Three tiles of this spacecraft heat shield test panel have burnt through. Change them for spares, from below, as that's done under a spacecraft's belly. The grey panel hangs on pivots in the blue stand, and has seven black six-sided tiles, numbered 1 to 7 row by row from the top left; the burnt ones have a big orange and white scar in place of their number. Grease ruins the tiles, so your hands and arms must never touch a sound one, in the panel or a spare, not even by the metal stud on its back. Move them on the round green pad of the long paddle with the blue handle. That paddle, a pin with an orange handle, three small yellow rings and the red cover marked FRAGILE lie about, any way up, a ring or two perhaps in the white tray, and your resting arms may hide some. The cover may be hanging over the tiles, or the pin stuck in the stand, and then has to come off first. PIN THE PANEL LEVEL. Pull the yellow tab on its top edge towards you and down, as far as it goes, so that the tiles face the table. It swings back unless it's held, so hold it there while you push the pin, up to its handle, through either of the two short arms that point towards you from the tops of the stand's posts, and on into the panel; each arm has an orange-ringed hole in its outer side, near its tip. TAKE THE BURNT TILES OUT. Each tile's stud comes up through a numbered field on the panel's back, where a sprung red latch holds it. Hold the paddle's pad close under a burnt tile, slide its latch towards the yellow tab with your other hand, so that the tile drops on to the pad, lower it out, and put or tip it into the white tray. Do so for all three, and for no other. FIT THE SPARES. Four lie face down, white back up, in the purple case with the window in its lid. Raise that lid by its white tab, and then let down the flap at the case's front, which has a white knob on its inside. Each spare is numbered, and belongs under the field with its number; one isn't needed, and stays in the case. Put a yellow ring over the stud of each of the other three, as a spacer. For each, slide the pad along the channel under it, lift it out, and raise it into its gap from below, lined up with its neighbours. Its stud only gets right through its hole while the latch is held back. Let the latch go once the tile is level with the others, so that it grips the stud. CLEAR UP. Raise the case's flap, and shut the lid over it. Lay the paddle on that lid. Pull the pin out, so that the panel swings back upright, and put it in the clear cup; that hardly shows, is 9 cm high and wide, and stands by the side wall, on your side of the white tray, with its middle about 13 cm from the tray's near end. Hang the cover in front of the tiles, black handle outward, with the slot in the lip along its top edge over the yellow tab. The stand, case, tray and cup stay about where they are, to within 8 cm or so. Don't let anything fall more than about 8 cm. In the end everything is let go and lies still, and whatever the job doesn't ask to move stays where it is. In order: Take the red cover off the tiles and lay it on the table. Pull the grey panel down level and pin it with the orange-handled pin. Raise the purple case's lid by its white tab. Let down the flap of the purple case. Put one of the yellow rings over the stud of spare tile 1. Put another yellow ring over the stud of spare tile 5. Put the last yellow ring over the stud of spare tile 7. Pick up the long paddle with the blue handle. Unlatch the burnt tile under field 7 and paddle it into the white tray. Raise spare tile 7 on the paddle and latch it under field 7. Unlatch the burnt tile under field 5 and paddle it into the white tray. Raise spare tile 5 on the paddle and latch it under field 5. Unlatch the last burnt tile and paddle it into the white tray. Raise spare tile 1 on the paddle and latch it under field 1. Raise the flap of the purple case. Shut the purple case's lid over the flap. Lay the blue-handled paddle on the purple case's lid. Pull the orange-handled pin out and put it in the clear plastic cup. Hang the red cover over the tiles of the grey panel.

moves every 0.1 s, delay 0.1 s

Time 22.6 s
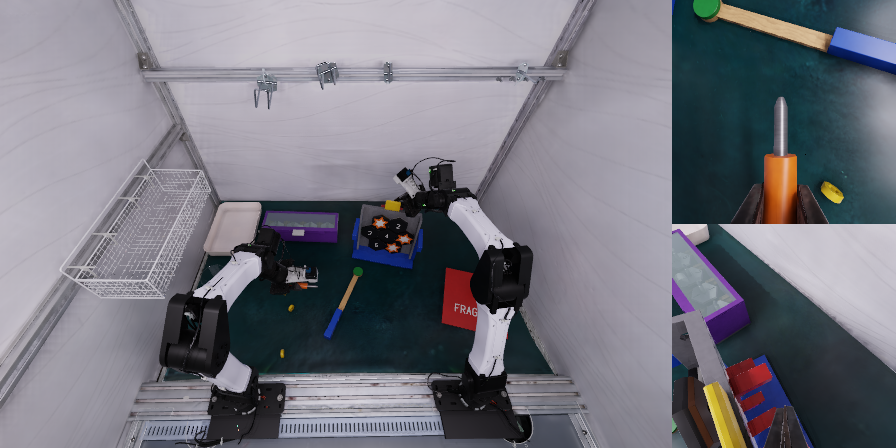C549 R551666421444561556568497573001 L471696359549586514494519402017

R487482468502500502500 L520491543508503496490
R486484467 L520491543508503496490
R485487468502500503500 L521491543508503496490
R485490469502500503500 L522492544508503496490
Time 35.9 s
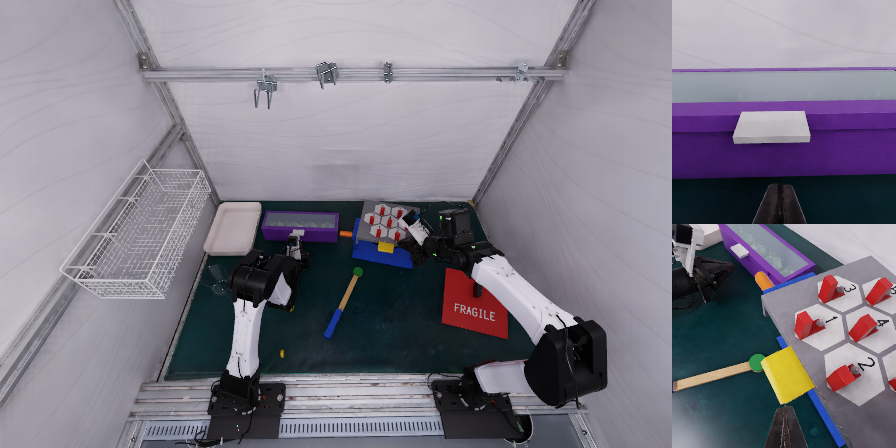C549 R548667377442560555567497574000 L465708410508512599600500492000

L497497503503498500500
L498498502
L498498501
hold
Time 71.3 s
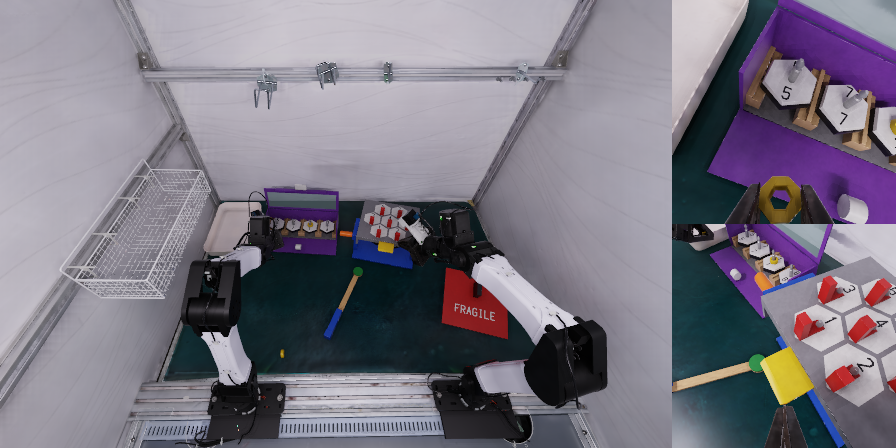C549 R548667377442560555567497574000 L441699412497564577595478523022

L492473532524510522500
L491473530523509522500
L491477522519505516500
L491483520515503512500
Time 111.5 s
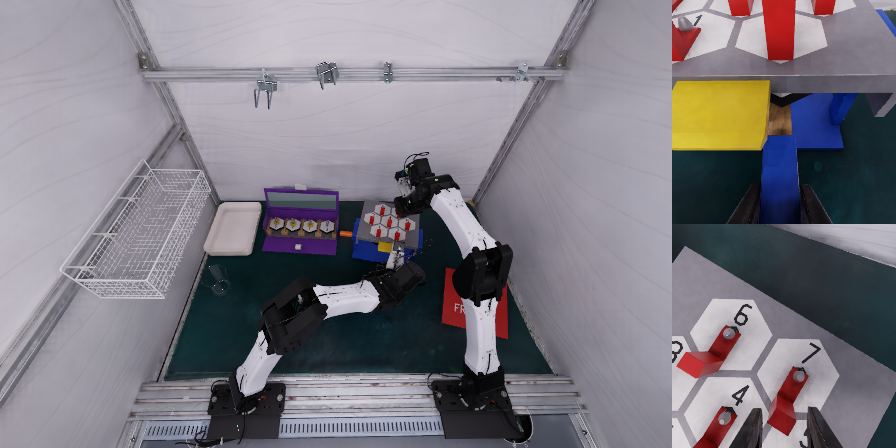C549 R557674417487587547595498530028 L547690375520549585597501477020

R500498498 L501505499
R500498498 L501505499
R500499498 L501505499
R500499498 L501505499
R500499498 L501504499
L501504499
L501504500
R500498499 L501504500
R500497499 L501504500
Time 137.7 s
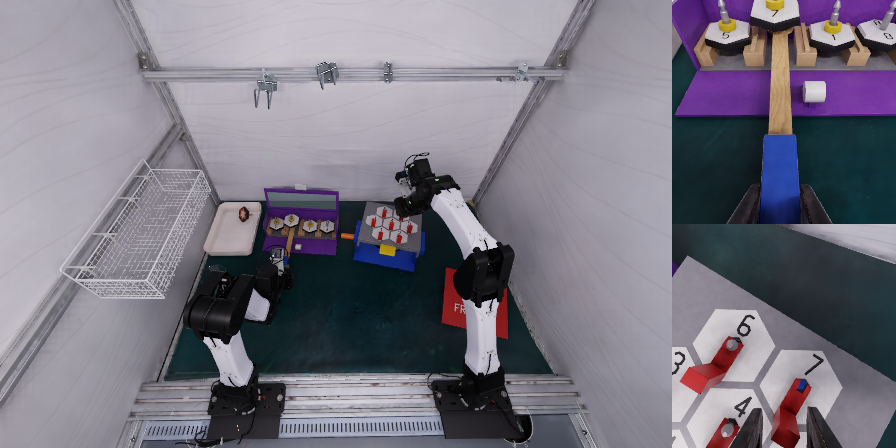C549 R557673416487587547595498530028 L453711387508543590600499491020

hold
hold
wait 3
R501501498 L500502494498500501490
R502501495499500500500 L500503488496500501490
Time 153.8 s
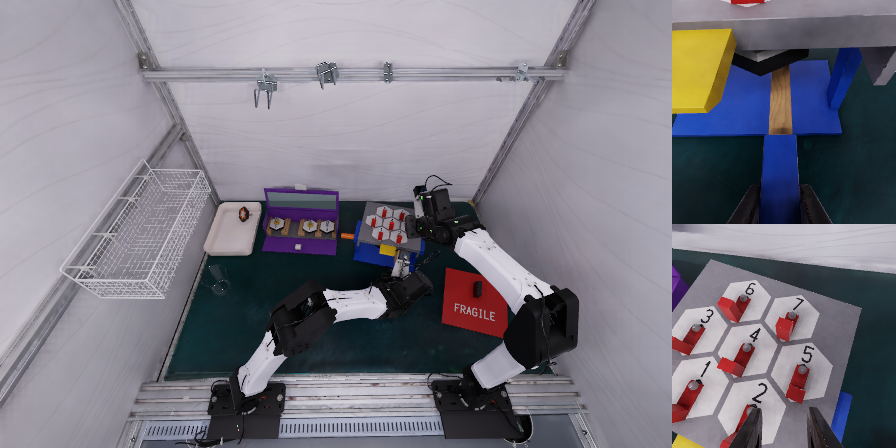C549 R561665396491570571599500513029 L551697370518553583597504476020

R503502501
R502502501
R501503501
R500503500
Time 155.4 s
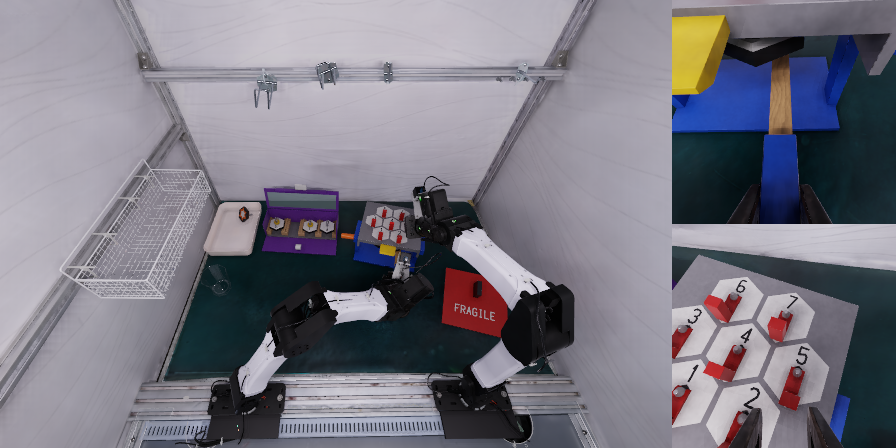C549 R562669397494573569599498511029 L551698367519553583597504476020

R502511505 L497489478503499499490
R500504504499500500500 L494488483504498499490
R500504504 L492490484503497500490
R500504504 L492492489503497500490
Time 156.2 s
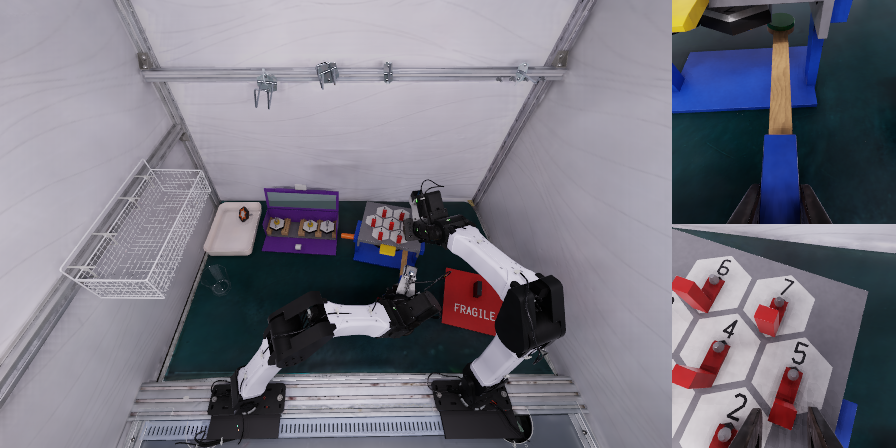C549 R563674399496576565599497510029 L553696357522551583596504473020

R500498503 L495484498503499498490
R499498503 L495484498503499498490
R499498503 L495484498503499498490
R499498502 L496487498502499498490
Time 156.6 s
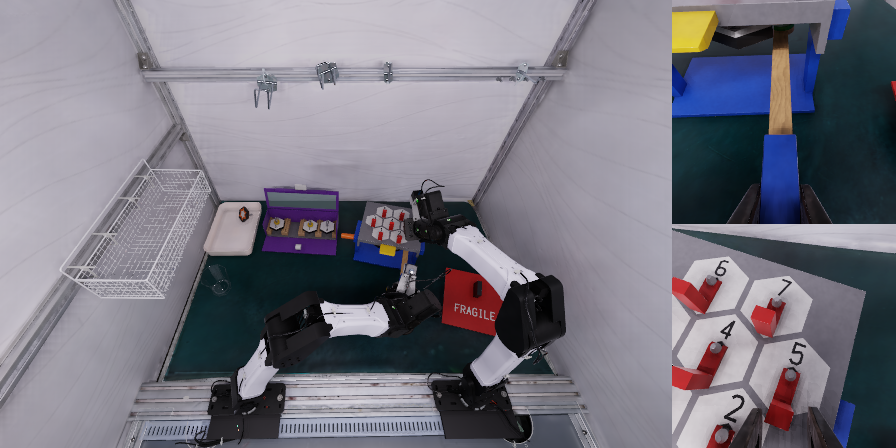C549 R563674399496576565600497509029 L553693357523550584596502473020

R499498502 L496490498
R499497501 L496493498
R499498501 L496494498
L496494498
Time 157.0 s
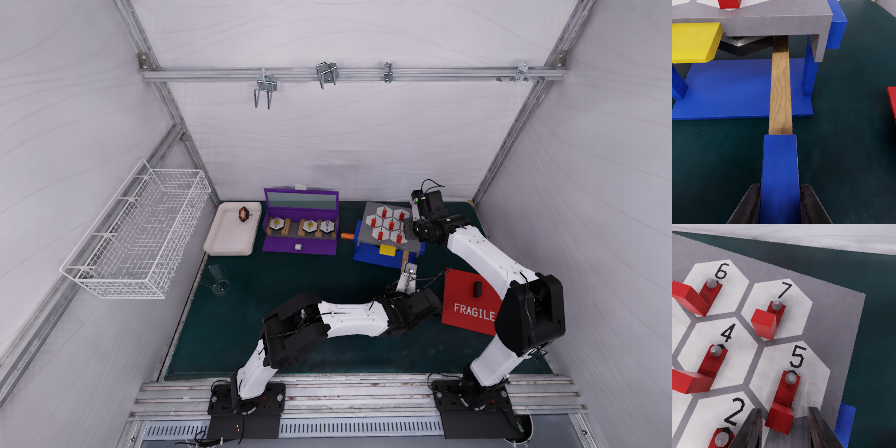C549 R563674399496575565600497509029 L553692357523550584596501473020

L496494498
L496495498
L497496499
L498499500
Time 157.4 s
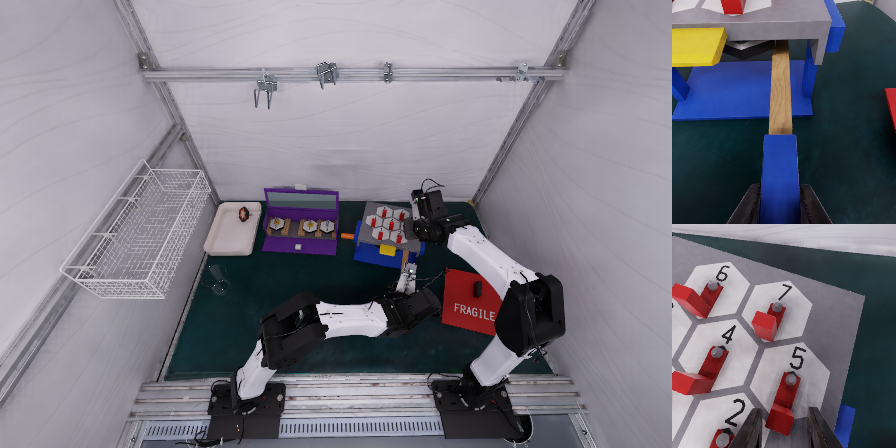C549 R563674400496575566600498509029 L553690356524549584596501473020

L498501501
hold
hold
hold
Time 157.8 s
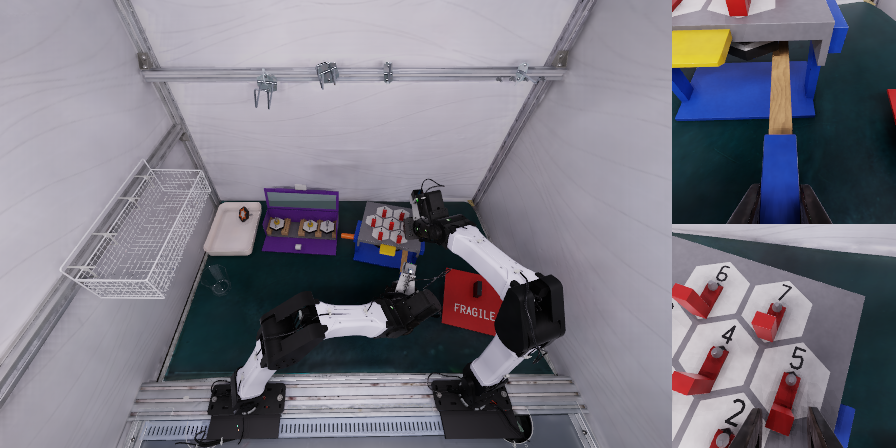C549 R563674400496575566600498509029 L552690356523548584596501473020

hold
R500500500499500500482
R500500500499500500482
R501500499499501499490
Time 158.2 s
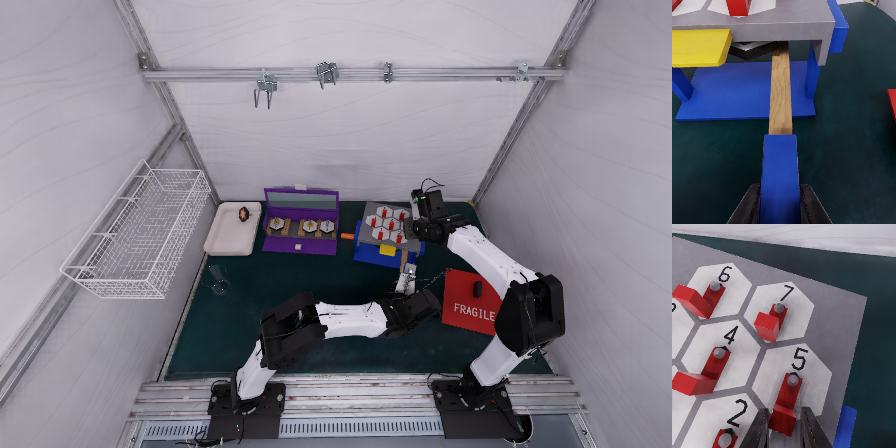C549 R562674400495575566599498510019 L552690356523548585596501473020

R502500499500501499494
R502500499500501499494
R503500500500501499494
R502500499500501499504
R502500499
R502500499
R503500500
R502500500
R502500499
R500500495
R498501492500499499500
R498501488
R498501485
R498501485
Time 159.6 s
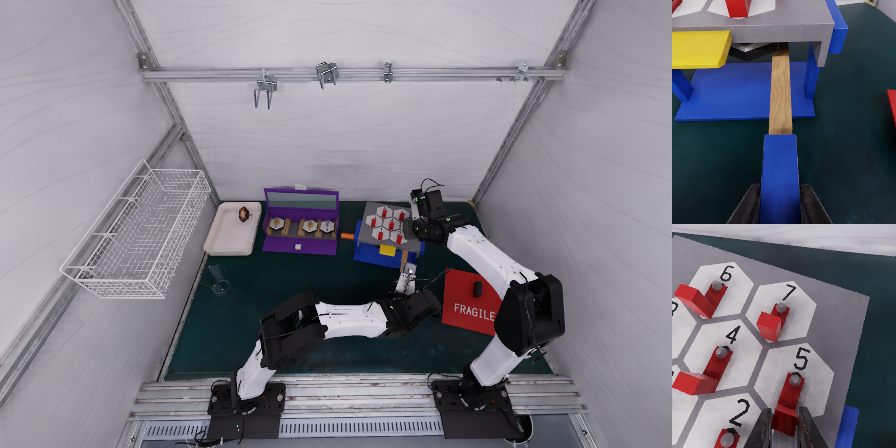C549 R562674399495575566599498510017 L552690356523548585596501473020

R498501487
R499501489 L501505500500500501490
R499501490 L501510500499500502490
R499501490 L501518500499500504490
R499501489 L501525500498500506490
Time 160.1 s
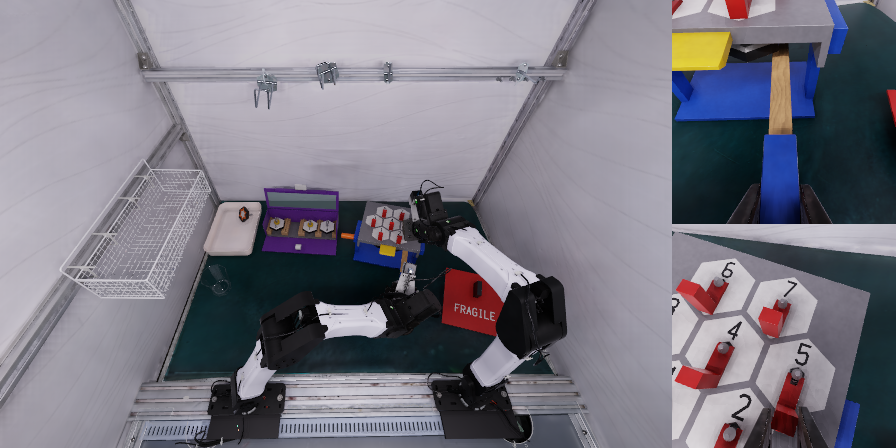C549 R562674398495575566599498510017 L552690356523548585596501473020

R499501491 L501532500498500507490
R500501493 L501536500498500508490
R500501496 L501534500498500507490
R500501497 L501528500498500506490
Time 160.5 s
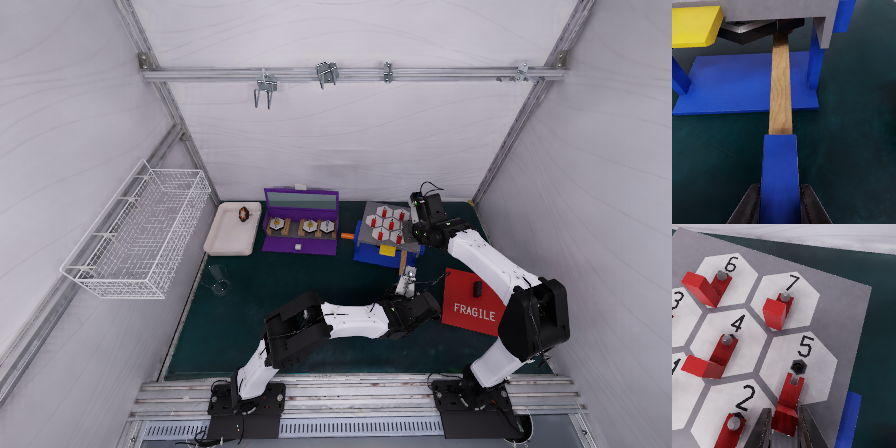C549 R561674397495575566599498510017 L552695356521550584596504473020

R500501497 L501524500499500505490
R500500497 L502519500499500504490
R500501498 L502520500499500504490
R500501498 L502521500499500504490
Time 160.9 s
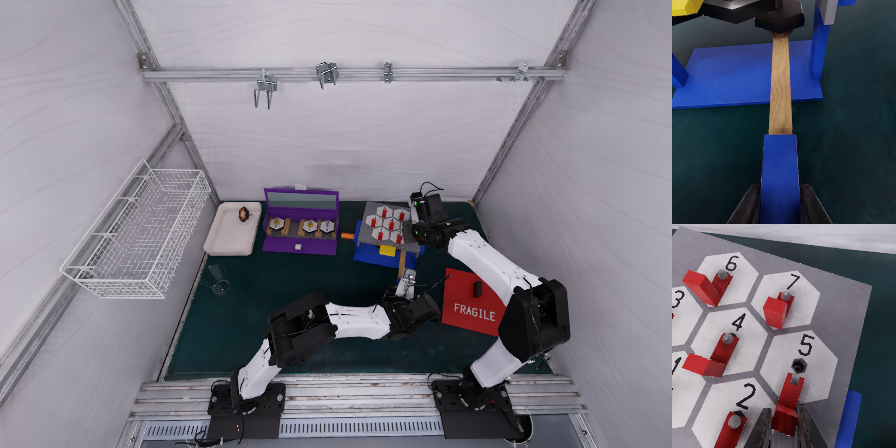C549 R561674396495575566599498510017 L552699356520552583596507473020

R500501498 L502522500499500504490
R500501498 L502521500499500504490
R500500498 L502518500499500504490
R500501498 L503514500
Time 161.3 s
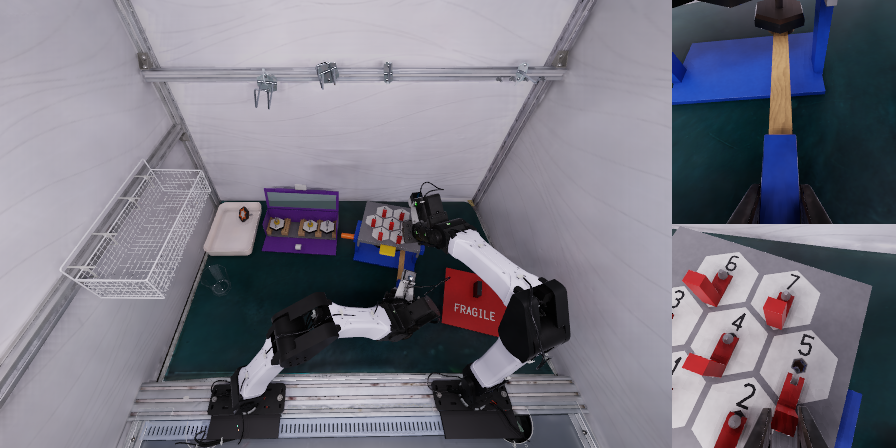C549 R561674396495575566599498510017 L552702356519552583596508473020

R500501498 L503513500
R500500498 L503512500
L503512500
L502510500
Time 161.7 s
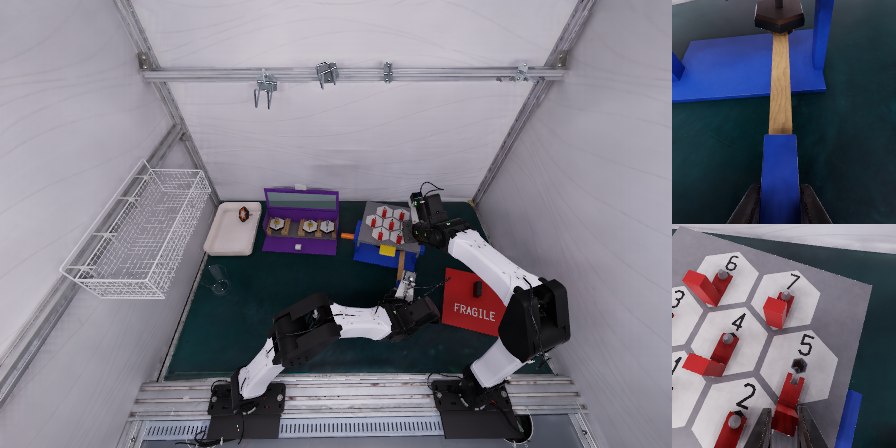C549 R561674396495575566599498510017 L552703356518553583596509473020

L501505500
hold
L501497500
hold
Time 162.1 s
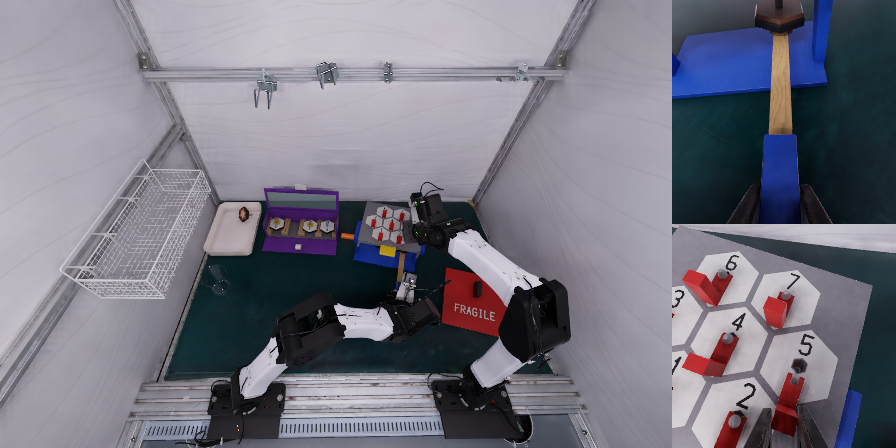C549 R562674396495575566599498510017 L552705356517553583596510473020

hold
hold
hold
hold
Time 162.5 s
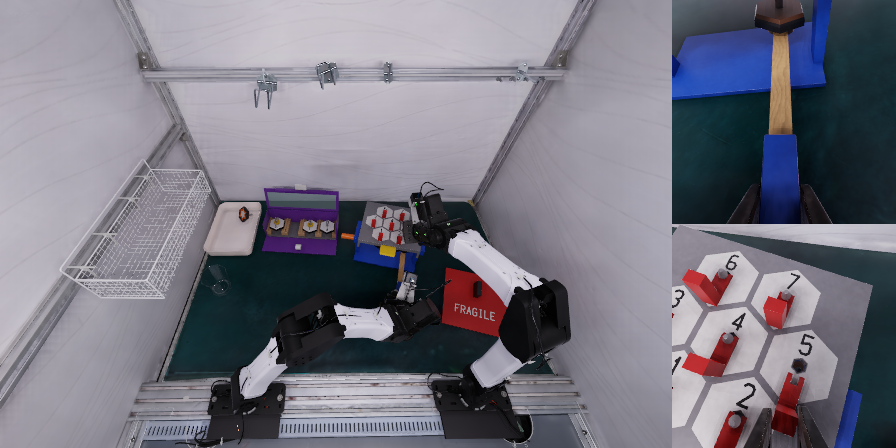C549 R562674396495575566599497510017 L552705356517554583596511473020

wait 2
R502499504 L497501498
R503498507 L495503496501499499490
R503497509500501500500 L489505489501499498490
R504497511 L482508482502499497490
R502498512 L477507473503498494490
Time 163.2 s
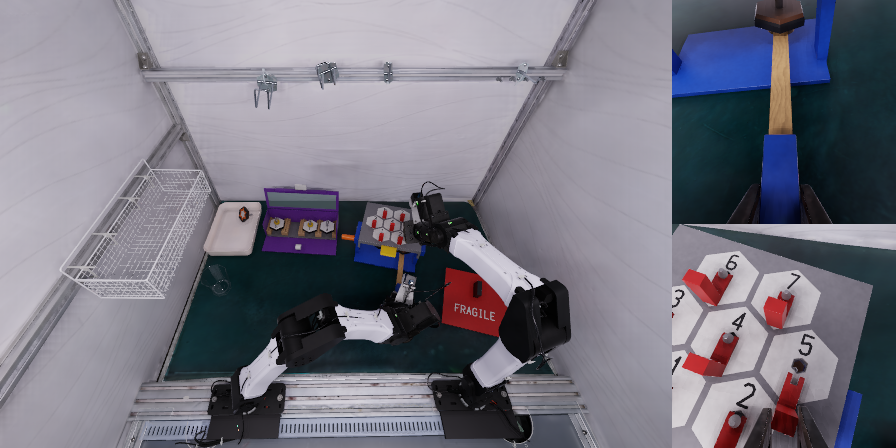C549 R562674395494576564599498511017 L551708354516554583596512473020

R501498513503502500500 L477497470504498488490
R500498514503502500514 L479487469506497483490
R500498514504502500511 L479487469506497482490
R500498514504502501506 L484488478505497485490
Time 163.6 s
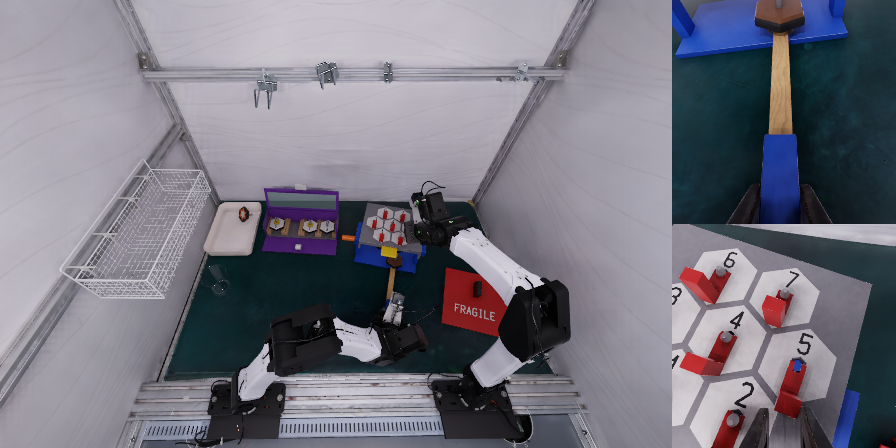C549 R563674395495578563599497512024 L542713343518552584596510473020

R498498515505502502500 L478490484504496488490
R498497516505502502500 L471491487503495490490
R498497515505502502500 L460488495502492493490
R498498513504502502500 L456485504501490495490
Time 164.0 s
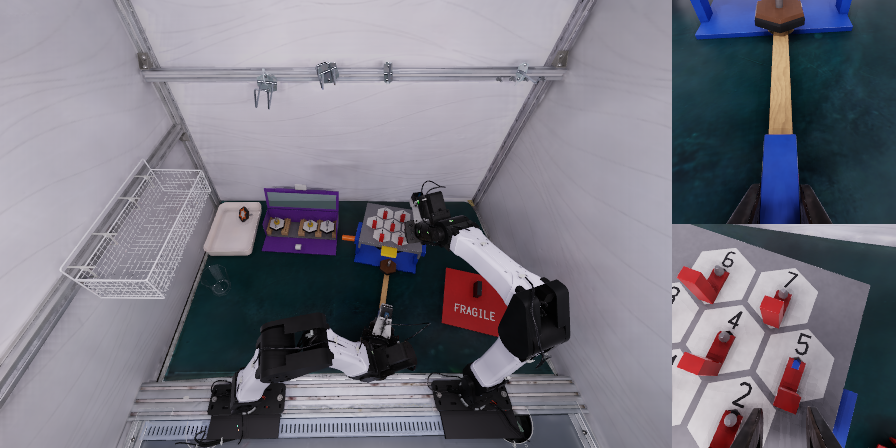C549 R563673396495577563599497512028 L534714336520549585597504475020

R499499509503502501500 L461484508501491496490
R500499505 L457488511500490498490
R500499502 L451492514499489500490
L447495515499489501490
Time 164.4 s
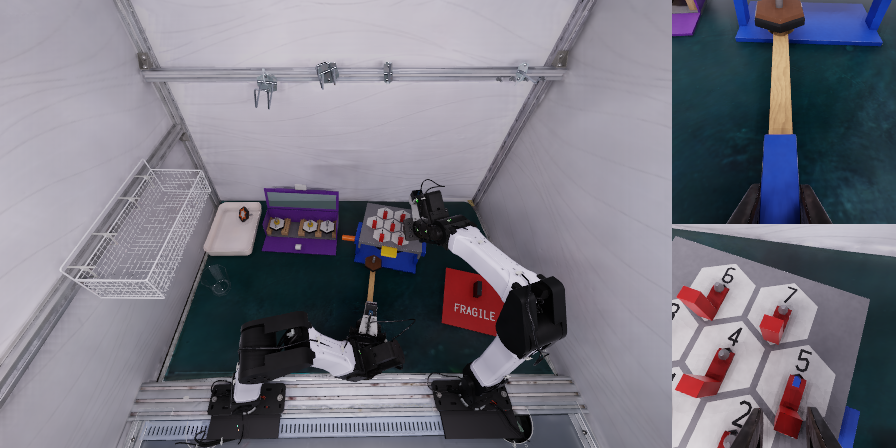C549 R562673398495575566599497511028 L524710338515548587599500483020

L447494516499489502490
L449492517499490502490
L451492518498491503490
L452490518498491503490
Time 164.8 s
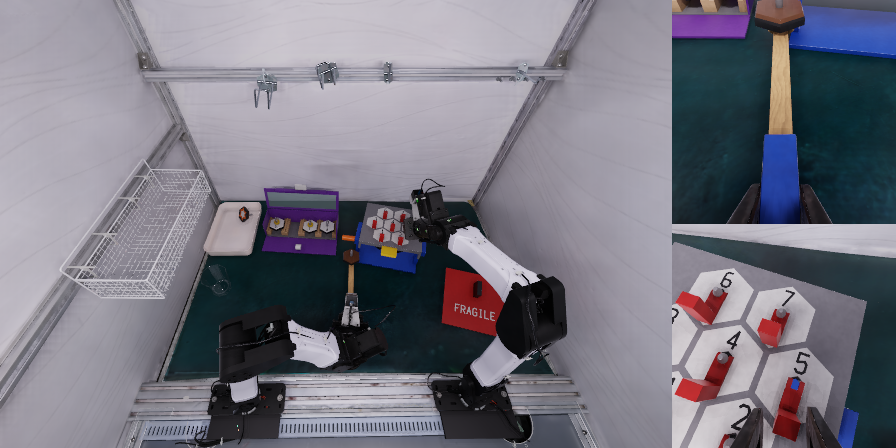C549 R563673399496575566600497510028 L510708344505549587600500494020

L453491518497491503490
L455492517497492503490
L455493516496493503490
L456493515495493504490
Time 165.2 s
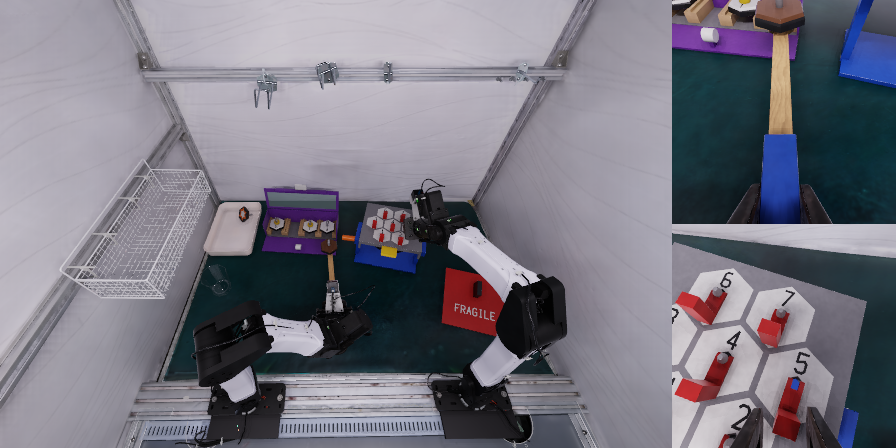C549 R563673399496575566600497509028 L497703352494548588600498508020

L457493515495494503490
L458493514494494503490
L458494513494495503490
L460494513494495503490
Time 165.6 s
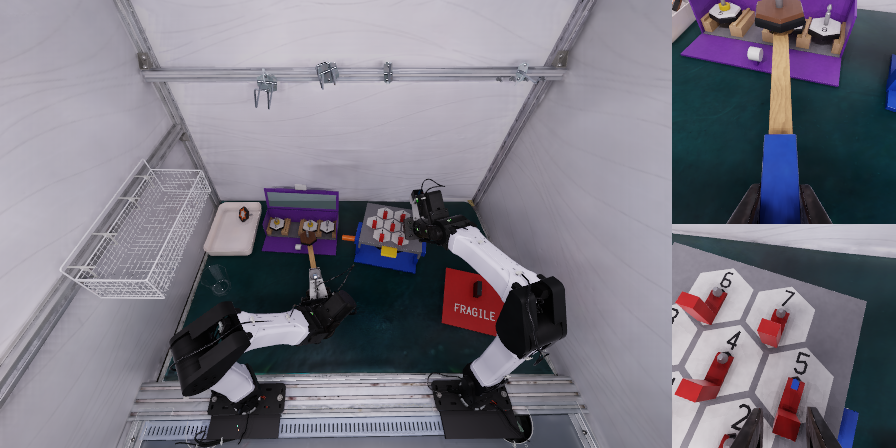C549 R563673399496575566600497509028 L485698358485548586598498518020

L461494513494495503490
L461494513494495502490
L463492513495496501490
L465488516497496499490
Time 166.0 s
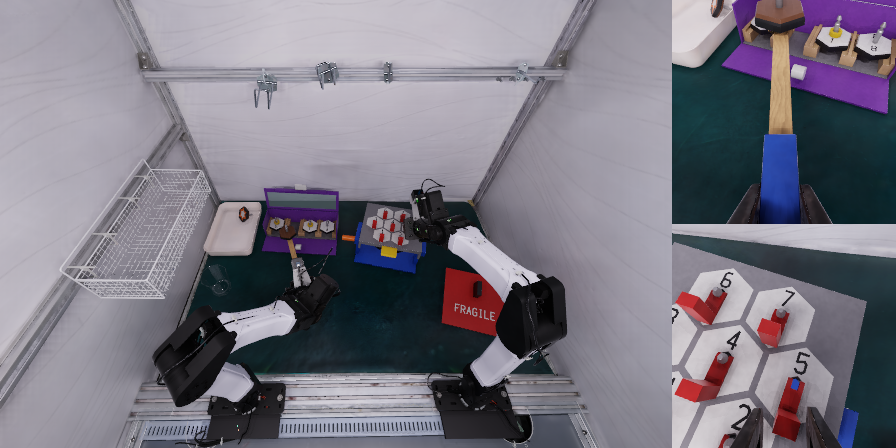C549 R563673399496575566600497509028 L469695365473551582595501531020

L468485518498497498490
L469483521500497497490
L482486516
L483488517501500497490
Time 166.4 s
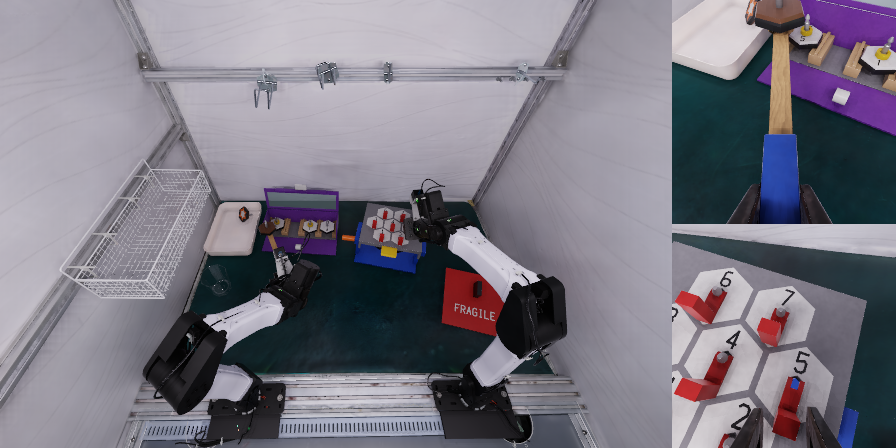C549 R563673399496575566600497509028 L456692371464552578591502541020

L480489521501499497490
L473487526502497496490
L480489522502499497490
L483497522502500498490
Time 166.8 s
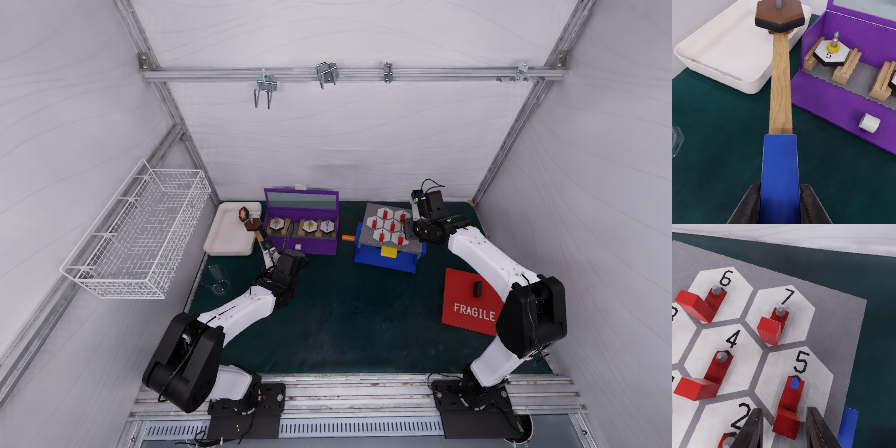C549 R563673399496575566600497509028 L446689376459552575588501548020

L481502524501501498490
L475504530501499497490
L481499525503500497490
L483498526504501497490
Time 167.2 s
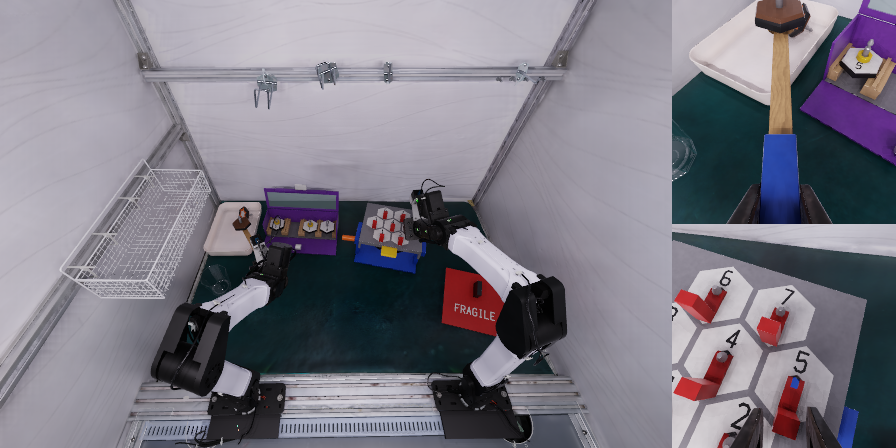C549 R563673399496575566600497509028 L436692381454554570584503553020

L482500527504501497490
L476504532503500497490
L471507528501499499490
L476506523501500500490
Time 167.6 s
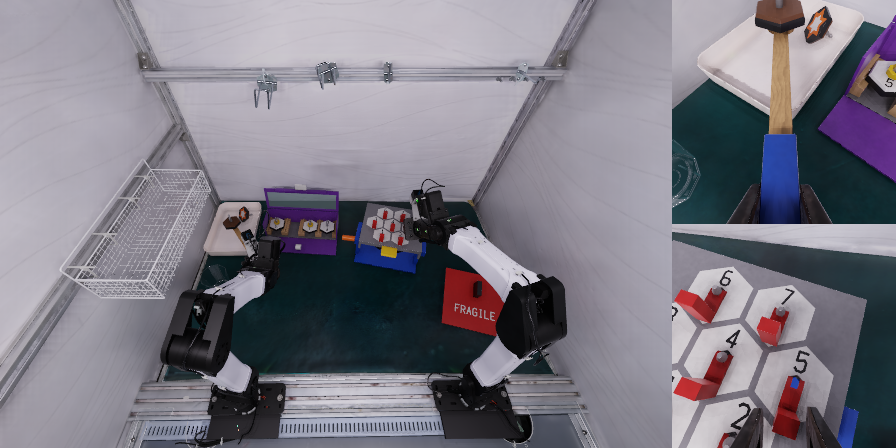C549 R563673399496575566600497509028 L428695387450555567581503558020

L482504519501502500490
L488501516501503500490
L490500514497503503490
L492499513494504506490
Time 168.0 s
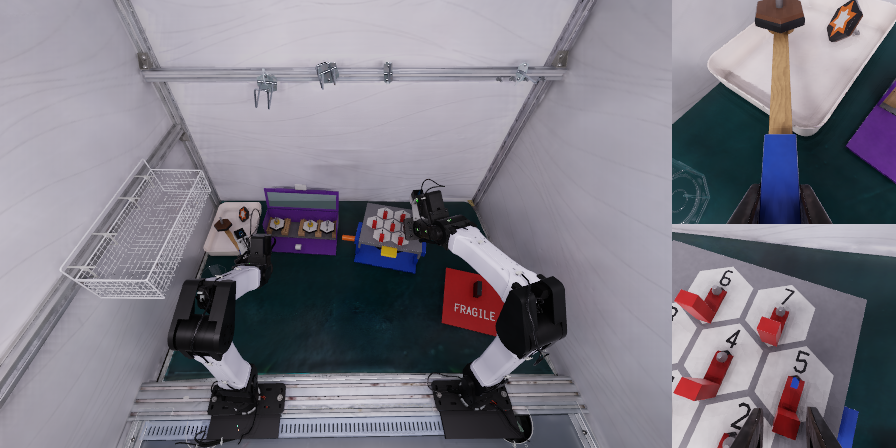C549 R563673399496575566600497509028 L420699390446557563579507561020

L492500511491504507490
L493501505493503506490
L494502501489503509490
L497503500484505512490
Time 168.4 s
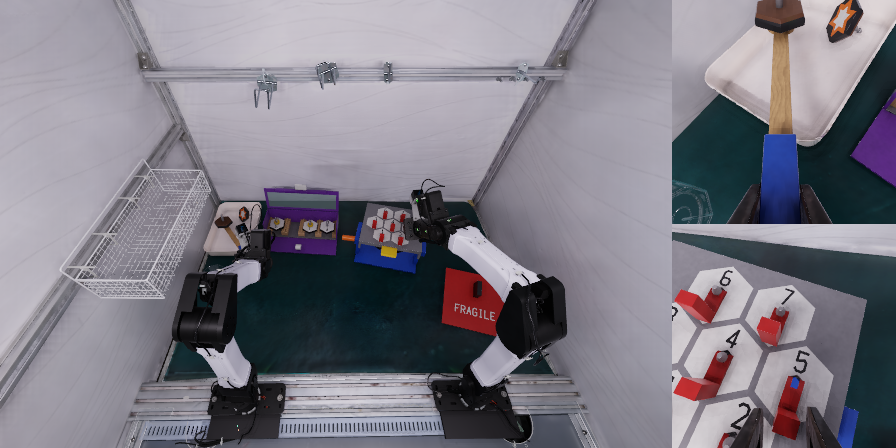C549 R563673399496575566600497509028 L419699393445558560580516558020

L498502502481506515490
L497501500479506516490
L498503498478506517490
L498503497477506517490
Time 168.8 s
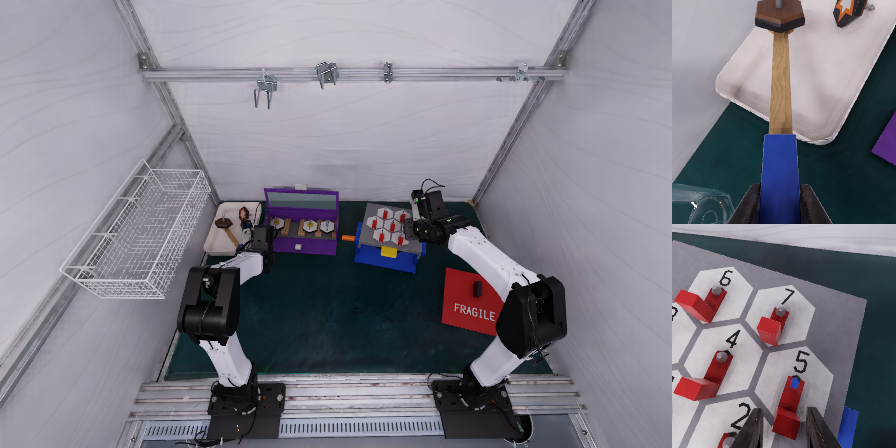C549 R563673399496575566600497509028 L417699394439559553578535551020

L497504497477506517490
L497503497477506517490
L498503500482505513490
L500503501486504509490
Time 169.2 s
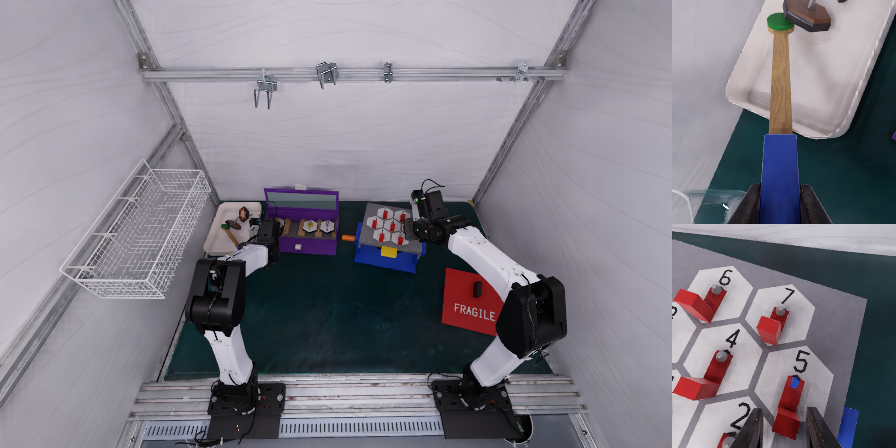C549 R563673398496575566600497509027 L417699395432558545573556539020

L501504500491503505490
L501504498493502503490
L501504497495502502490
L501504498496502501490
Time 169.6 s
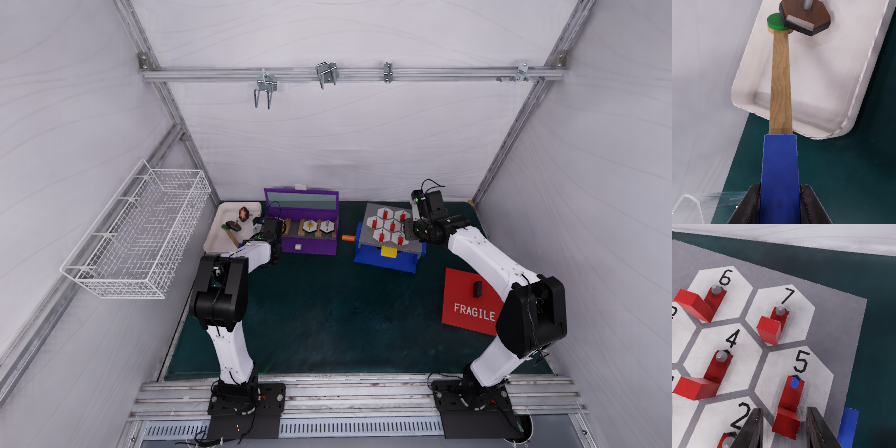C549 R563673398496575566600497509027 L417699395429557542570562534020

L501504499497502501490
L501504499497501500490
L501504499
L501503499
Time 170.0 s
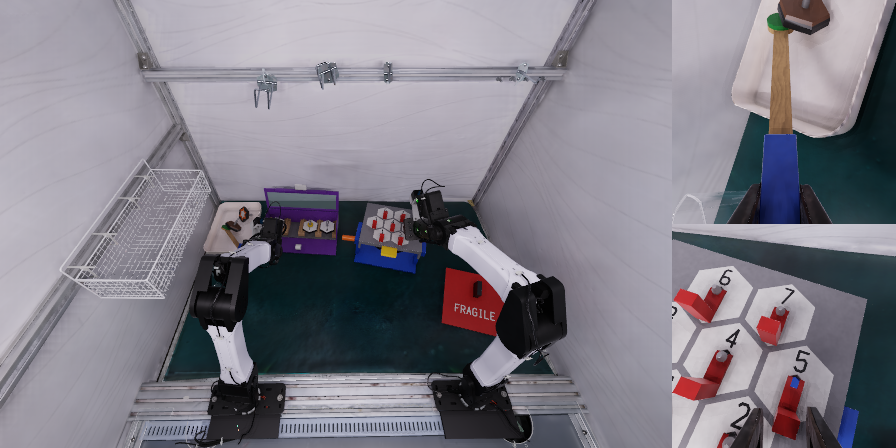C549 R563673398496575566600497509027 L417700395429557541570564532020

hold
hold
hold
hold
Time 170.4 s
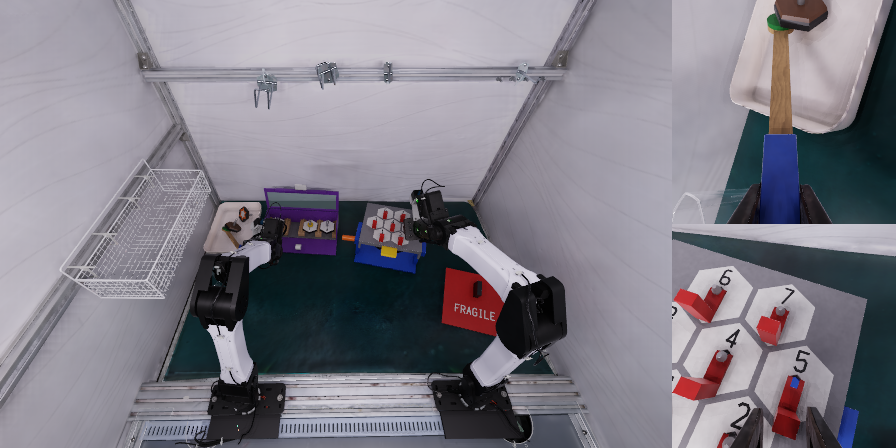C549 R563673398496575566600497509027 L417700395429558540570565531020

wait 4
L501498501506500496490
L501495502512498493490
L502489499518497489490
L503483495523496487490
L505476492526497486490
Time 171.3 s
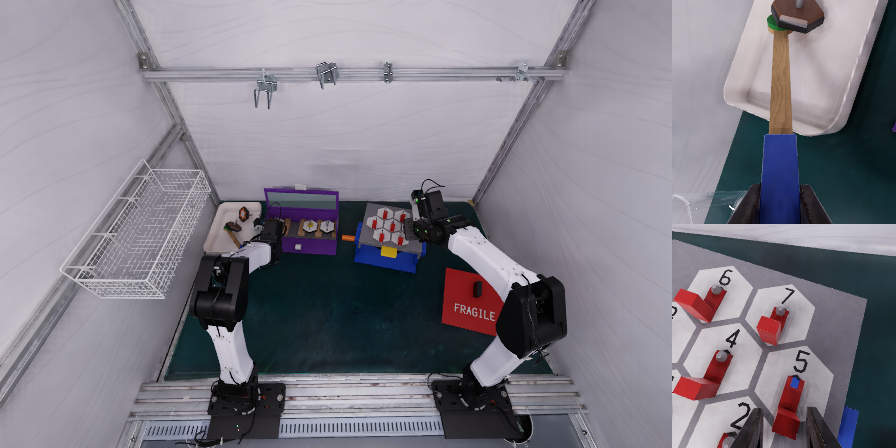C549 R563673398496575566600497509027 L418701395432558544573559534020

L506472492527499486490
L509477488523505487490
L512484483518511488490
L515489479516514489490
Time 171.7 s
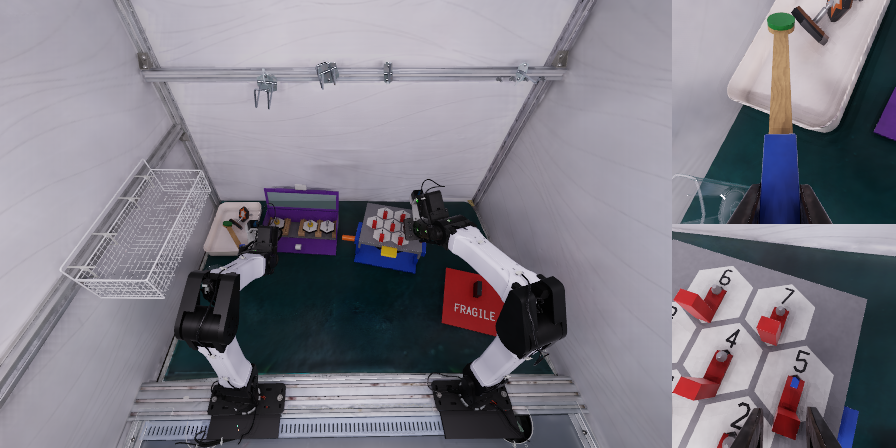C549 R563673398496575566600497509027 L420695390439556555579543543020

L516490478515517490490
L517491479515518490490
L517492480515519491490
L518494481515518491490
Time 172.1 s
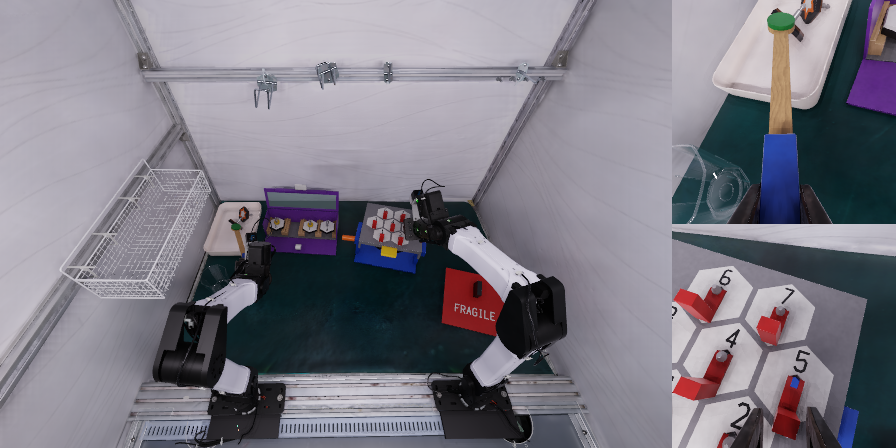C549 R563673398496575566600497509027 L424695380453556568588532535020

L518497481515519491490
L518499483515518492490
L518499485515518492490
L520499488514518492490
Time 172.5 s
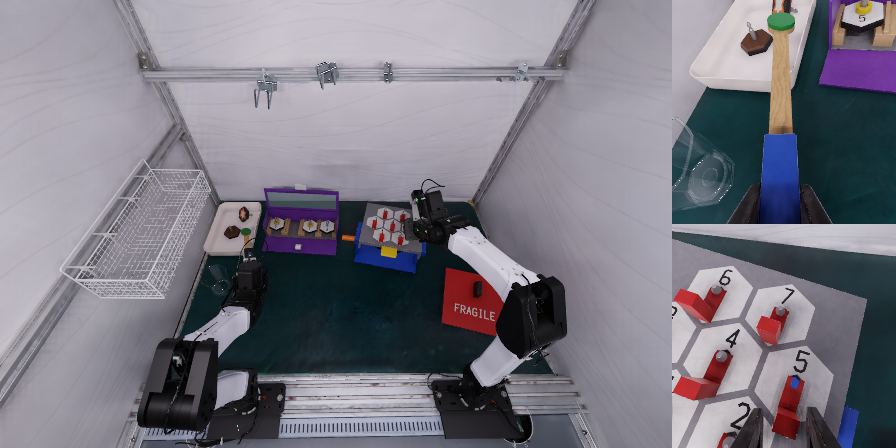C549 R563673398496575566600497509027 L428698370469553579595522523020

L519498490514518492490
L518498494514517493490
L518498497513516493490
L516497503512515493490
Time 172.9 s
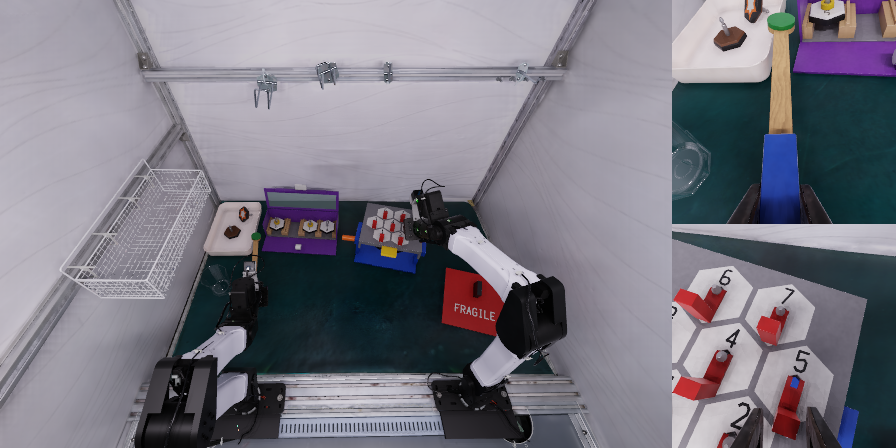C549 R563673398496575566600497509027 L431702365481550584598515513020

L515496507512514494490
L512496509511512494490
L512496508511512495490
L510493508511511495490
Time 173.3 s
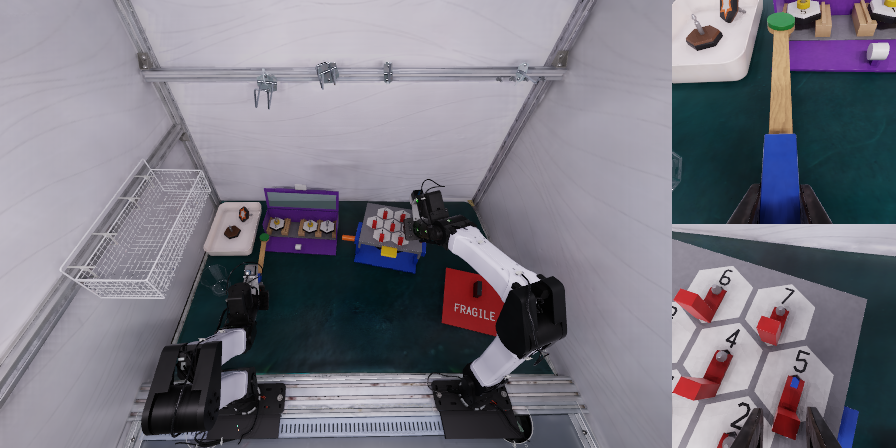C549 R563673398496575566600497509027 L434706366493548587600508503020

L509492508511510496490
L508495508510509496490
L507498508509509496490
L506501508506507497490
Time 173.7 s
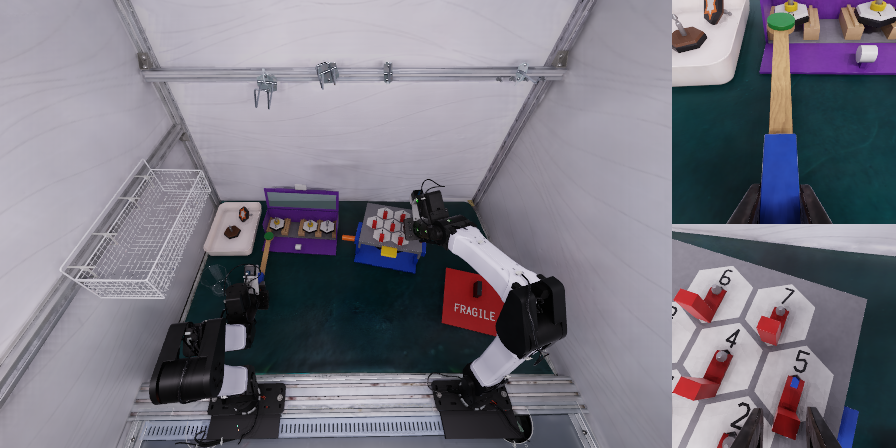C549 R563673398496575566600497509027 L435708368500546589600504498020

L506499508505506498490
L506495510505505499490
L505493512506504499490
L504491511506504499490
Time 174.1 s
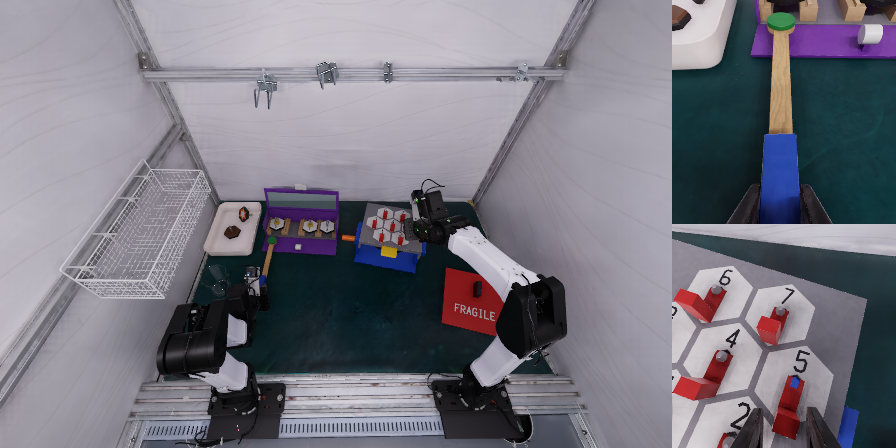C549 R563673398496575566600497509027 L435713369503550587600501496020

L504492510505504499490
L504492511505504499490
L504493512504504499490
L505494509504504499490
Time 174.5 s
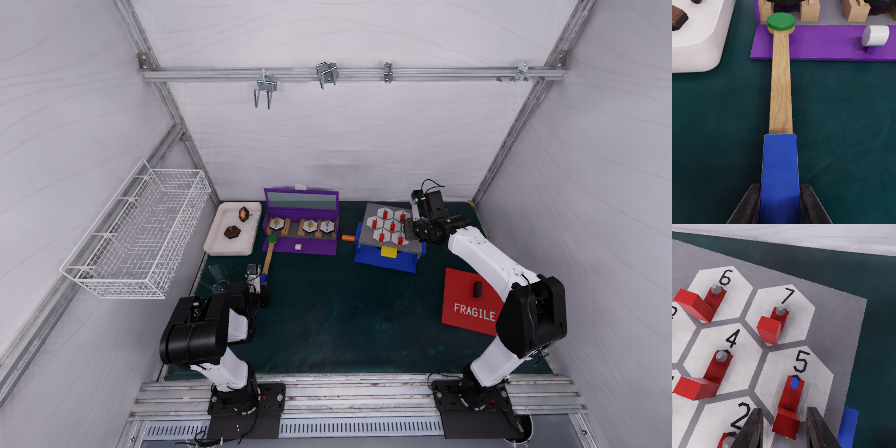C549 R563673398496575566600497509027 L435714371503550586600501495020

L505493506504504499490
L505493503504504499490
L505493502504503499490
L505493502504503499490
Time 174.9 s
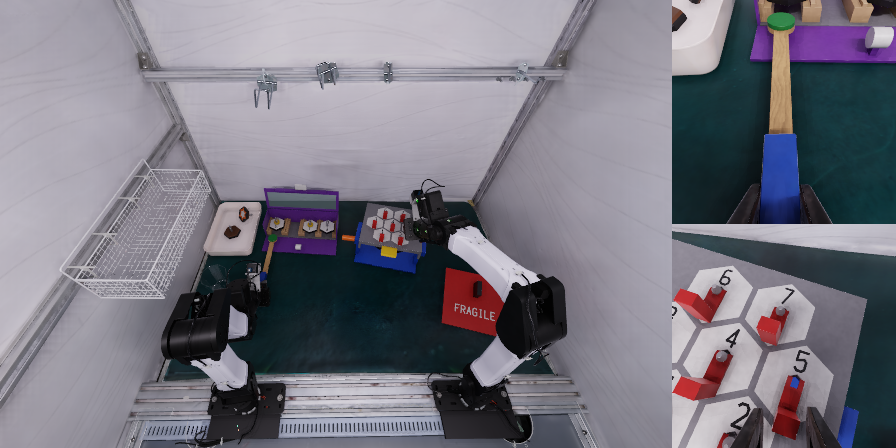C549 R563673398496575566600497509027 L435715373503550586600501495020

L505493502504503499490
L504493502504503499490
L503494501504503499490
L502496500503502500490
L501499499
